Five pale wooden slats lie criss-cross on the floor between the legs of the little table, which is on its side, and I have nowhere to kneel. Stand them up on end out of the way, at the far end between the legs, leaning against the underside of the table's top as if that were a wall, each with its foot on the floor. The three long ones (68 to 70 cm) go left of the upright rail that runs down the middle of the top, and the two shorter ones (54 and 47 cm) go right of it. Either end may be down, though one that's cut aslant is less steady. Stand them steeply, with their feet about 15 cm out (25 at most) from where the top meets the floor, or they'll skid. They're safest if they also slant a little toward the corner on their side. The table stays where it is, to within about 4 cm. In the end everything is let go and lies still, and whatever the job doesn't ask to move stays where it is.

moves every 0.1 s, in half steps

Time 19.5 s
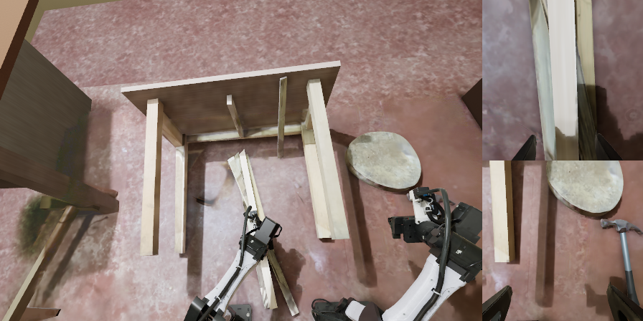C566 R598714286499588548600499504092 L483771279495597525599501517051

L502514498
L500512498
L500508498
hold
hold
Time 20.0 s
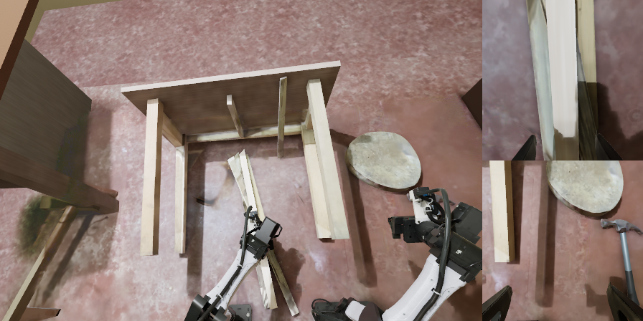C566 R598714286499588548600499504092 L483773279495597524599501517051

hold
L500518500
L500530500
L496536498500498502500
L496530498
L496524500
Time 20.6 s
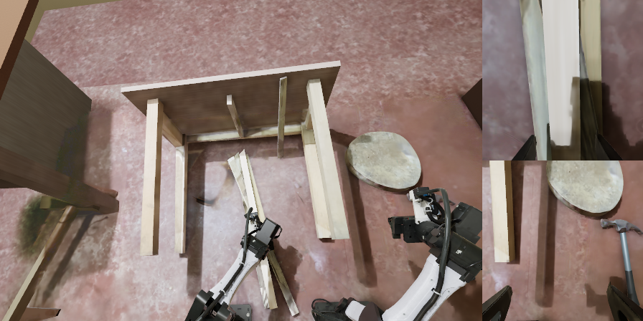C566 R598714286499588548600499504092 L483779279495597524598501518051

L498520500
L498518500
L496516500
L498516500
L498514500
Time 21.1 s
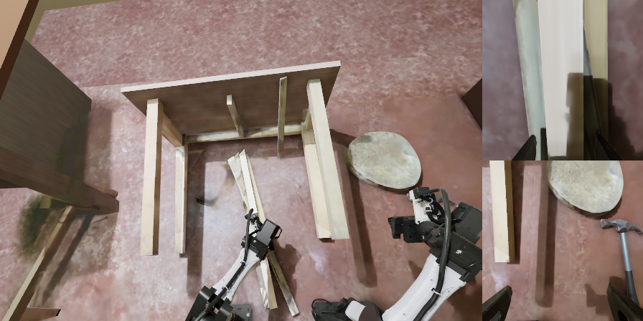C566 R598714286499588548600499504092 L483783279495597524598501518051

L498508500
L498504500
L496504498
L496504498
L496504498
L496504498
L496504498
L496504498
L496504498500500502460
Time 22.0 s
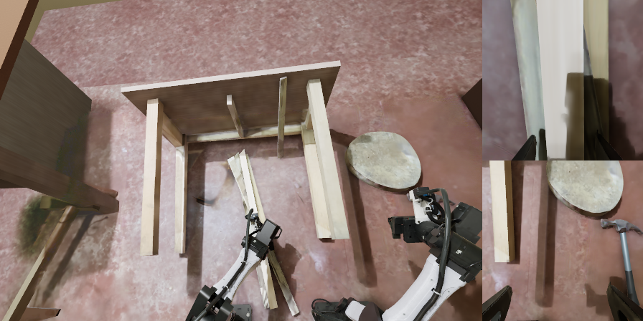C566 R598714286499588548600499504092 L483783279496597525598500518040

L496504498500500502460
L492504495498500504470
L492504495498500504470
L492504495498500504470
L494494495
L494484497
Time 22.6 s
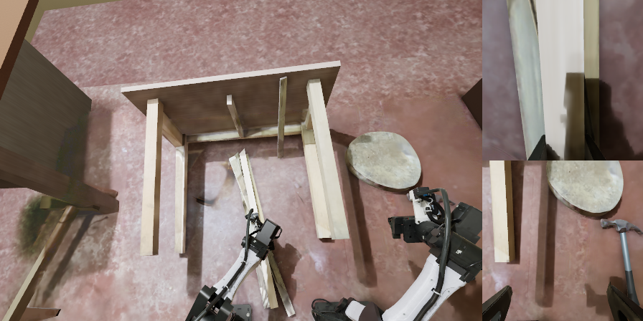C566 R598714286499588548600499504092 L483783279496597525598500518031

L496462498
L498442502504500502490
L509430511510500497490
L516422518517500492490
L519430526519500490490
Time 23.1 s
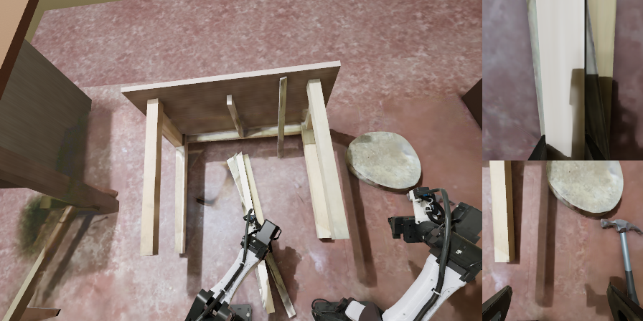C566 R598714286499588548600499504092 L480779276490597520598506519031

L519440528519500492490
L517452526517500494490
L516458524515500493490
L518458524515500493490
L518458522515500493490
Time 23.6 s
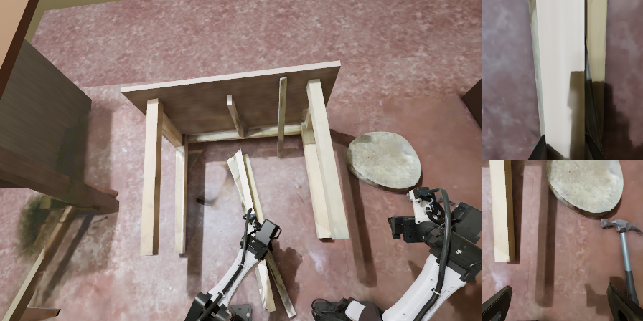C566 R598714286499588548600499504092 L481776278491597523598504519031

L514464518513500493490
L509476511508502497490
L504490504
hold
hold
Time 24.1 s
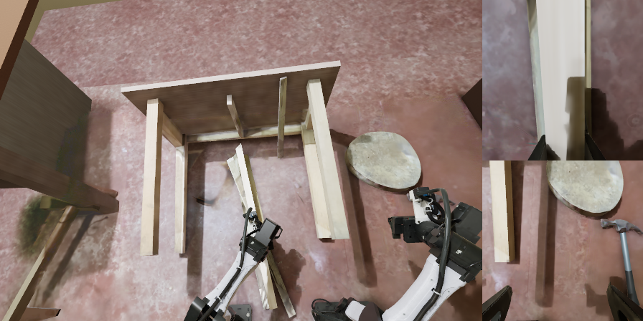C566 R598714286499588548600499504092 L482772280493596528598501519031

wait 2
L496480502506500501490
L492458503512498501490
L476432516526492503490
L461418526536488504490
L440418534542482506490
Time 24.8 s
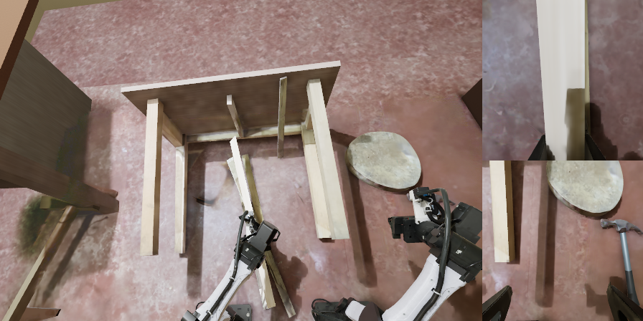C566 R598714286499588548600499504092 L479761281492591540598499521031

L423420542545478511490
L410426557547478513490
L405434565545480517490
L410454559534486522490
L420472554526490523490
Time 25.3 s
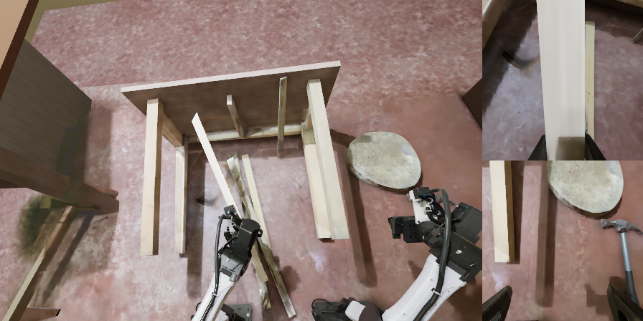C566 R598714286499588548600499504092 L465743294483572567594491533031

L430480551522494522490
L448494533512498517490
L450496535510500517490
L451494547514502516490
L446488559516502516490
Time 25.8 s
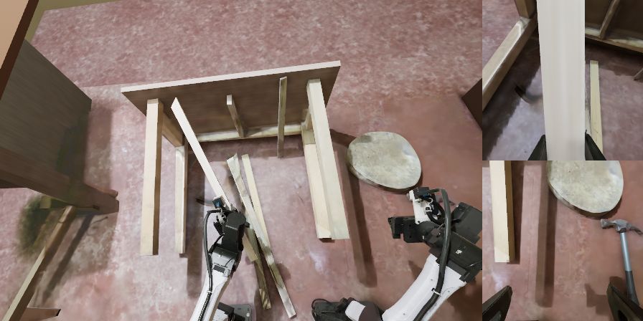C566 R598714286499588548600499504092 L456734305476556579593491535031

L458506542507504515490
L463518546504506517490
L466516559507508515490
L461516566509510515490
L473526549501510512490
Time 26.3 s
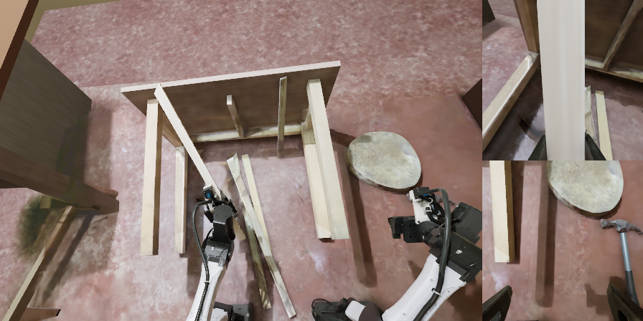C566 R598714286499588548600499504092 L447728317471542586593493535031

L475524552503514510490
L473516564507514509490
L466514575511514511490
L476518560505514509490
L478510562507516509490
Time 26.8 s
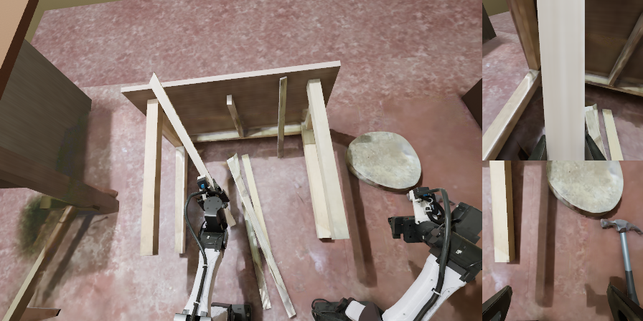C566 R598714286499588548600499504092 L440728328471532590594494532031

L475494572515518510490
L469488585519518510490
L479502564509516507490
L481506566509518507490
L476498574515520508490
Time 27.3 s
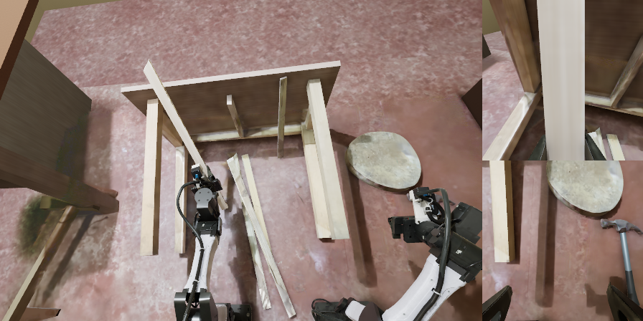C566 R598714286499588548600499504092 L434724341474519595596494527031

L467494585519520508490
L477508564511518507490
L481512564509518507490
L479504572515520508490
L469502585519520508490
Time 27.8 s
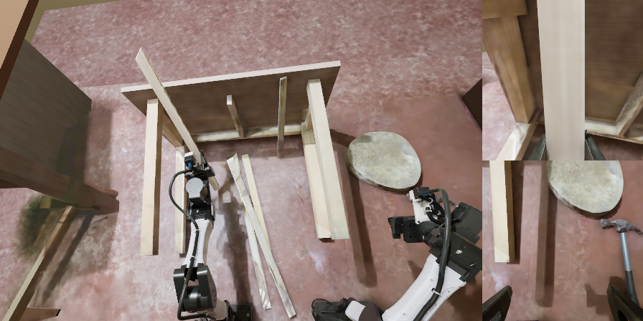C566 R598714286499588548600499504092 L427721356480504598598494520031

L475514564511518507490
L479524564507518507490
L481518570511520507490
L474516576513518507490
L475526564510516505490
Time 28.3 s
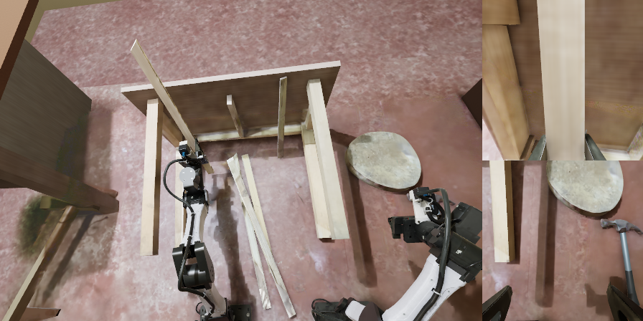C566 R598714286499588548600499504092 L422721370486494599599494514031

L483534553504516504490
L490532543502514504490
L490530537502512504490
L491532531502510502490
L489536527500510502490
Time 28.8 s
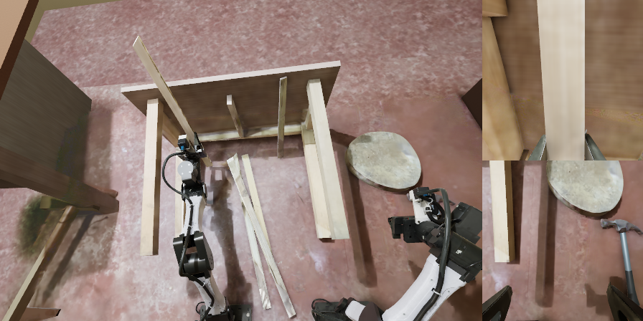C566 R598714286499588548600499504092 L420723377490492599599495510031

L488536523500508502490
L488534521500508502490
L490534519498508502490
L490536519498508502490
L490536515498506502490
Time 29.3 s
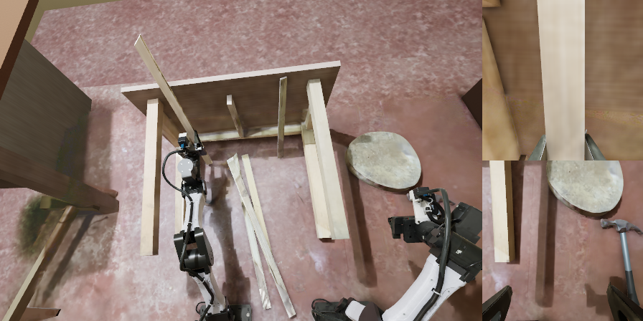C566 R598714286499588548600499504092 L420724380491491599600495509031

L491536511496506502490
L491534507496506502490
L491530507496506502490
L491530505496506502490
L491530505496506502490
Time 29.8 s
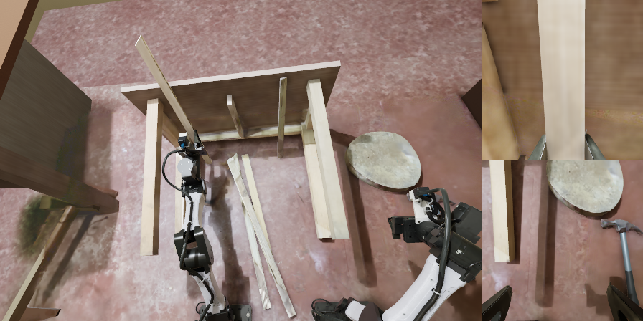C566 R598714286499588548600499504092 L419726381492491599600495508031

L491530505496504502490
L496520504
L500512502
L502512502
L500512502
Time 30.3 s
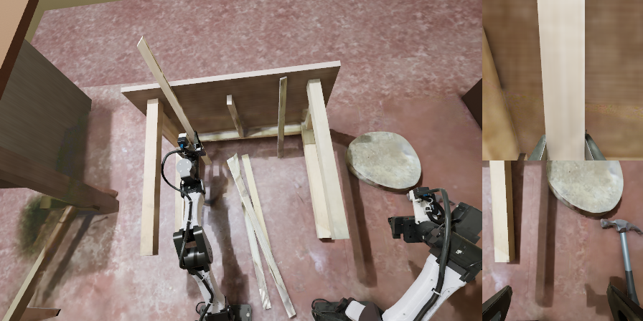C566 R598714286499588548600499504092 L419727381494492599600496506031

L498512502
L498510500
L498510500
L498510500
L498510500
L498510500
L498510500
L498510500
L498510500
L498510500
L500510500
L500510500
L500510500
L500510500
L500510500
L500510500498500500524
L500510500498500500524
L500508500498500500520
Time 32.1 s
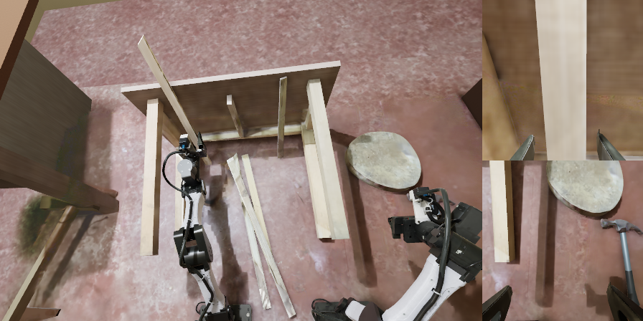C566 R598714286499588548600499504092 L419731382494494600600496506053

L500480498
L500456496508500499500
L500456496508500499500
L505460474502500498500
L507464454496500498500
L513468429490500499500
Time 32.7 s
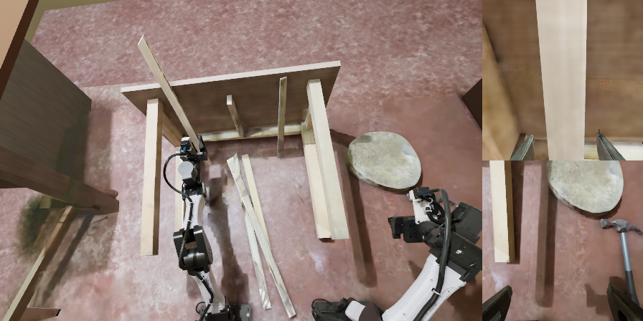C566 R598714286499588548600499504092 L419735378494501600600496506054

L520466418486500499500
L522470422486500501500
L530478425486498501500
L538492425482496500500
L544502422478494502500
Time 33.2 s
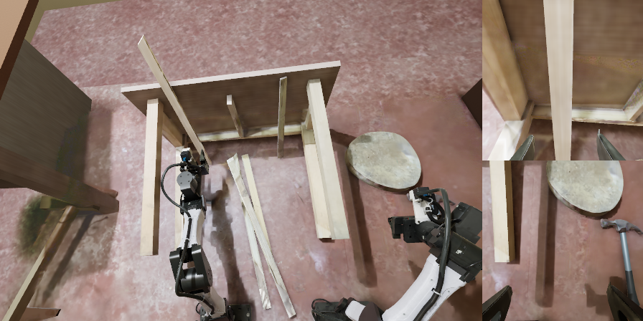C566 R598714286499588548600499504092 L422737361492517598599495509054

L540490446486496503500
L545488448488496503500
L546498442484494500500
L555508431478494500500
L543494450488496501500
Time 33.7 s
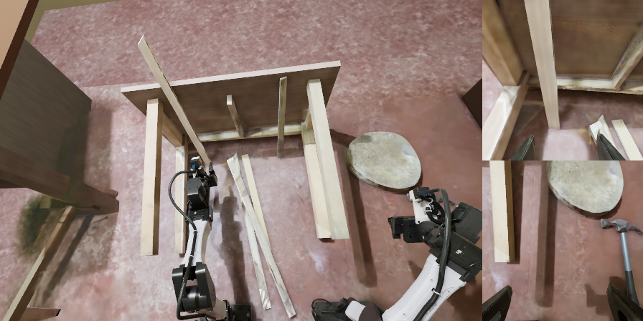C566 R598714286499588548600499504092 L431740349491533594599497511054

L541492452488494501500
L544504444482490498500
L557512433476490498500
L543498452488492497500
L537496452488490497500
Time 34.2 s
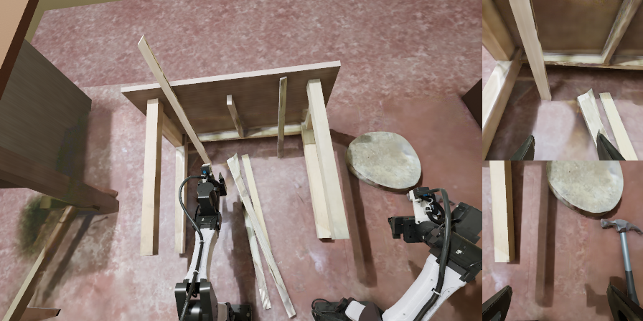C566 R598714286499588548600499504092 L440744339488548587599499514054

L540510442482488496500
L553516433479488494500
L541502454488490495500
L537502454488488495500
L542510446482486494500
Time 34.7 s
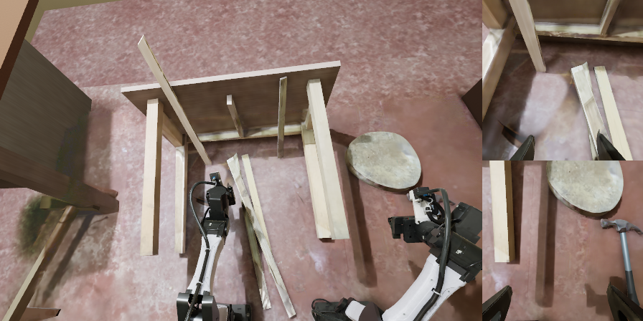C566 R598714286499588548600499504092 L449749327486563577598500518054

L555514437479486494500
L538498458491488493500
L536492463495486493500
L541496454489484493500
L554504445483486492500
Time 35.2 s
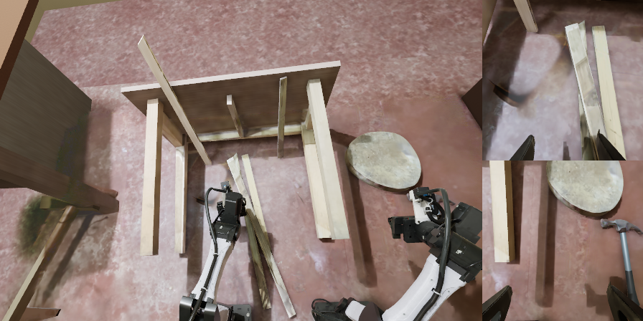C566 R598714286499588548600499504092 L457756316484575564598503521054

L541488470495486491500
L541484474497486492500
L546494464491484491500
L557506454485486490500
L543498474493486491500
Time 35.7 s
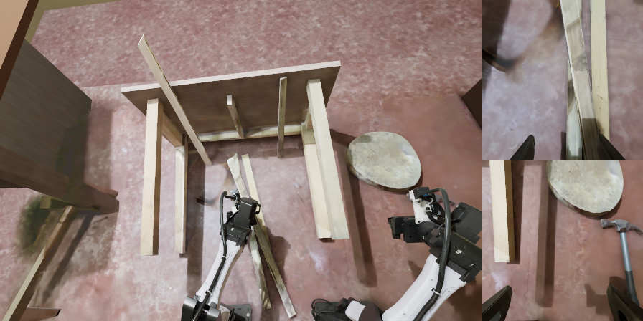C566 R598714286499588548600499504092 L467759304484585550597503526054

L541508474491486491500
L546522466485486490500
L559534456477486490500
L547522473485488490500
L544524478489490489495
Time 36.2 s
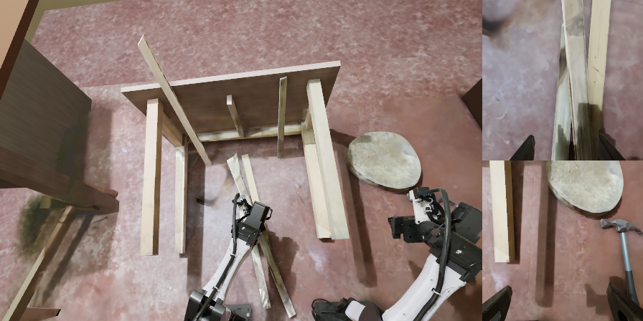C566 R598714286499588548600499504092 L473765296484591537595504531054

L540526480489490489495
L541534476485492488500
L537534476483494490500
L530526481487494491500
L527522487491496493500
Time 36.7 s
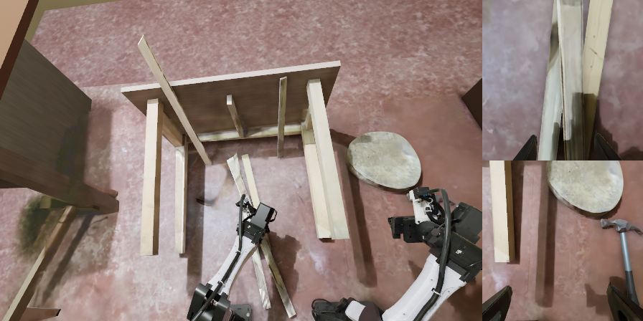C566 R598714286499588548600499504092 L477770292487595529594502535049

L523522490493498493500
L519522492492498495500
L517524490492498497500
L515526489492498497500
L515526489492498497500
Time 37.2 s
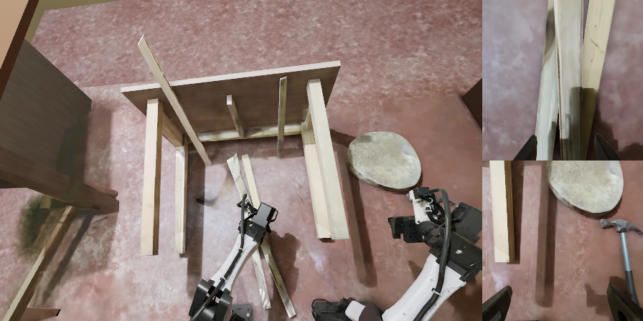C566 R598714286499588548600499504092 L479773291489596525593502536049

L515524489492500497500
L513520491494500497500
L511516493
L511514493
L509514495
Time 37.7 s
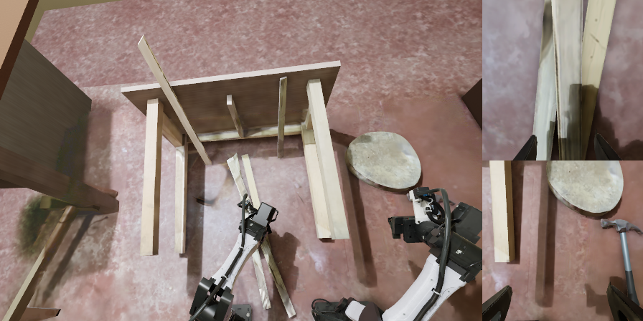C566 R598714286499588548600499504092 L480774291490597523593501536049

L509514495
L509512493
L507508495
L504504498
L500502500
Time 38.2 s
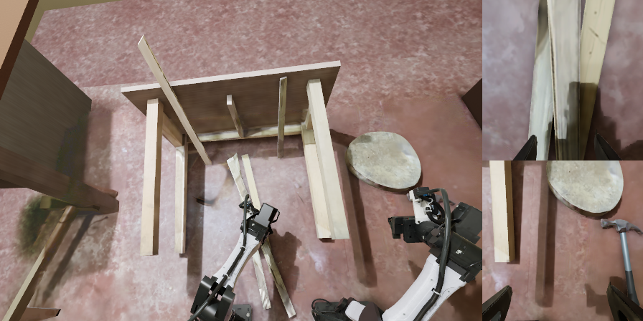C566 R598714286499588548600499504092 L481776290490597522593501536049

hold
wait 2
L500516502
L500528504
L498536502
L496530500
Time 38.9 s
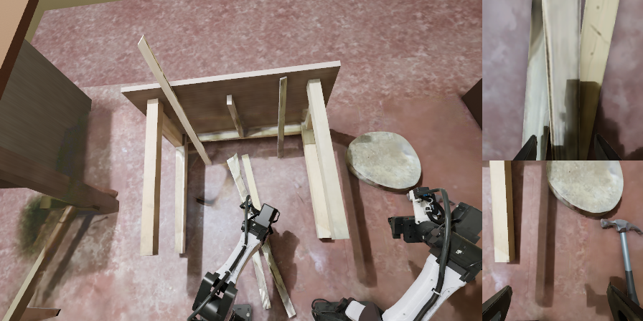C566 R598714286499588548600499504092 L481780291490597523593501536049

L496524500
L496518500
L496518500
L498516500
L496516502
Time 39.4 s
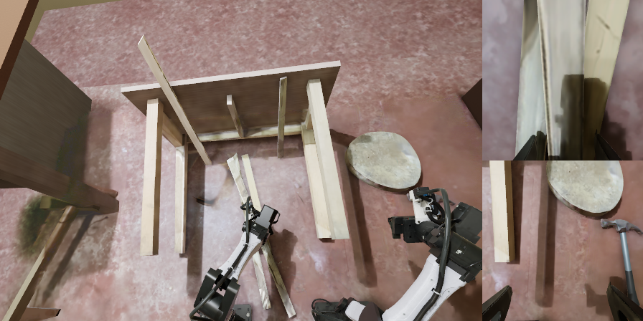C566 R598714286499588548600499504092 L481785291490597522593501536049

L496514502
L496510500
L496504500
hold
L496502500
L496502500
L496502500
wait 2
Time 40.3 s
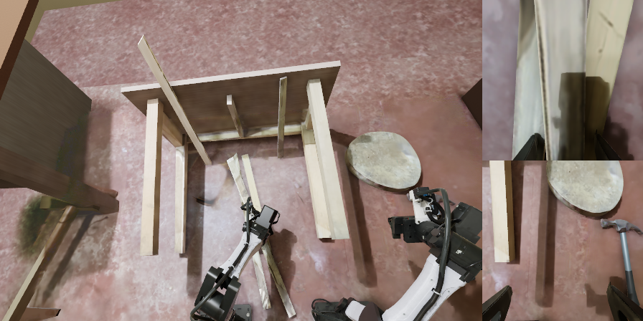C566 R598714286499588548600499504092 L481786291490597522593501536049

L498502500500500500460
L498502500500500500460
L502502498500500500469
L502502498498502500469
L502502498498500500468
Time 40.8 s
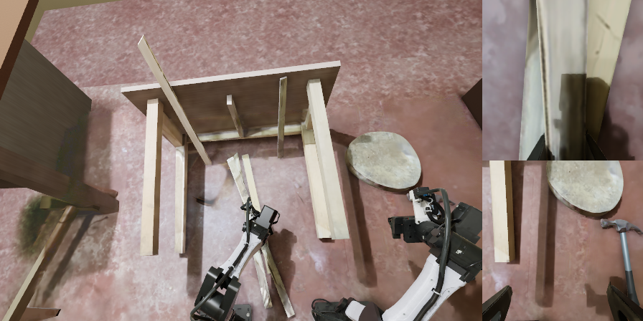C566 R598714286499588548600499504092 L481786291489597523593502536032

L500492498
L502482498
L502462498500500498490
L504440502502500498490
L505428507508500499490
L509422513514500497490
L512430519517500496490
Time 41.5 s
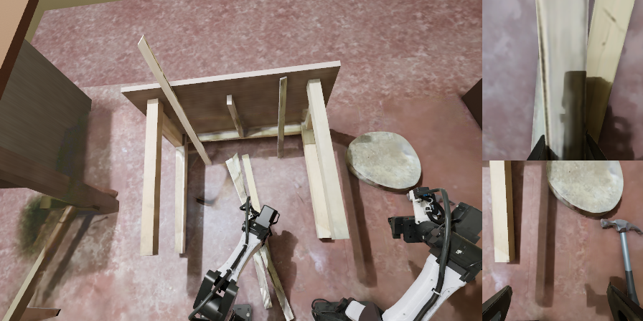C566 R598714286499588548600499504092 L480782289487597520593505536032

L512440521517500496490
L508452521514500497490
L506456519512500497490
L508456519512500497490
L508456519512500497490
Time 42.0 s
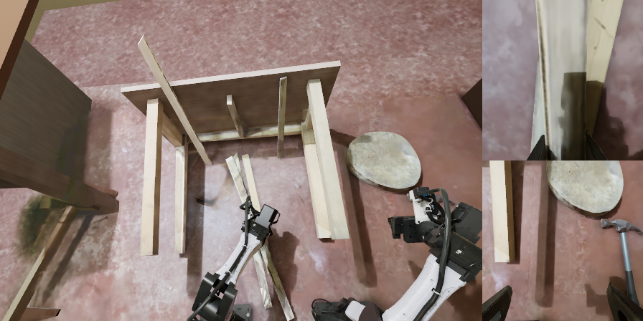C566 R598714286499588548600499504092 L480779290488597522593503535032

L506462517512500497490
L501476510508500501490
L498492504
hold
hold
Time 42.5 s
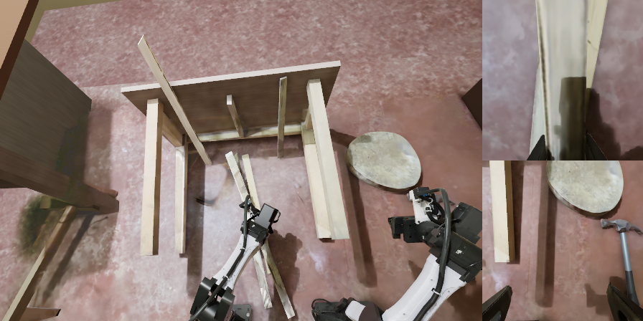C566 R598714286499588548600499504092 L481775291489596526594501535032

hold
hold
hold
L498480502506500501490
L496460504510500503490
L485424513521502506490
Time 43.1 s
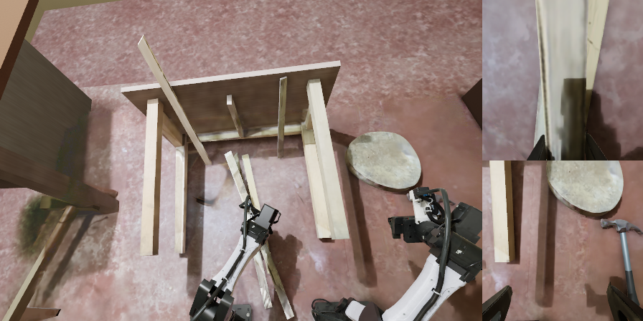C566 R598714286499588548600499504092 L480772291487595528594502535032

L473396525531504507490
L458380538539508512490
L445376545543510514490
L435380550540512518490
L426382557542512520490
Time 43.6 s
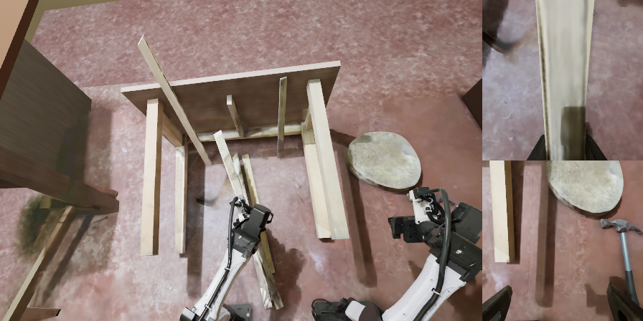C566 R598714286499588548600499504092 L473748298485584552595497531032

L429384567544514521490
L429388569542514520490
L428394575542514520490
L430398579542516520490
L435408586540516520490
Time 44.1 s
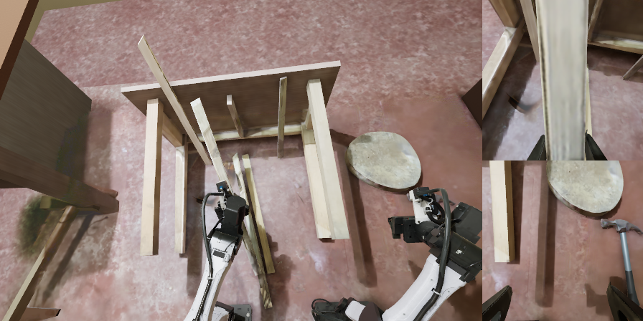C566 R598714286499588548600499504092 L459726314482560578596495527032

L442416591538518520490
L457434588532520517490
L467460583523520514490
L476482582517520514490
L488494561511518509490
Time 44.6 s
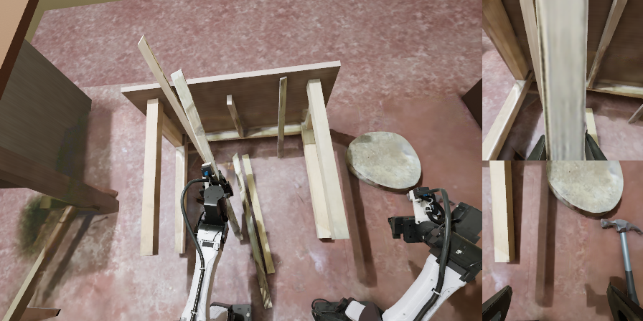C566 R598714286499588548600499504092 L449711330481538591598497521032

L488490561513516507490
L483482571519514506490
L475476584523514506490
L482494562513512507490
L483498565513514507490
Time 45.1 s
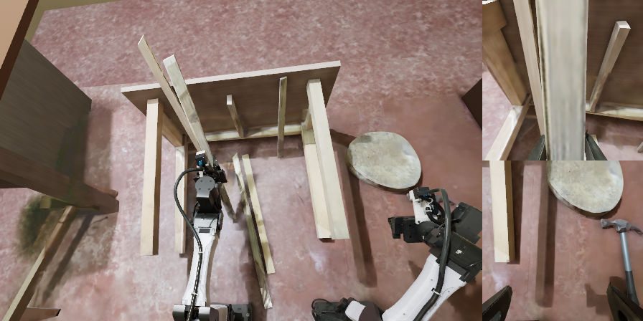C566 R598714286499588548600499504092 L445707343484524596598496518032

L482488575518514506490
L475482586521514506490
L483498565514512505490
L485502565514512505490
L482496575518512506490
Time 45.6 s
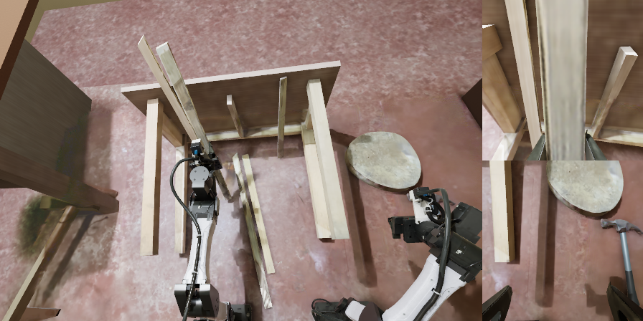C566 R598714286499588548600499504092 L441702356486510599599495514032

L475492588521512506490
L479506566513512507490
L483516567511512507490
L485512573513512507490
L482510579516510506490
